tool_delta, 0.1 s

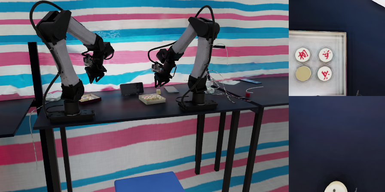R 90 321 1295, -31 85 43, 81 0 58, 34. L -281 260 1150, -30 83 46, 74 -11 67, 31. Camera 377, 0 29 96, 100 0 0

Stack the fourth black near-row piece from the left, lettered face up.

R513490467502505497499 L500500500500500500499
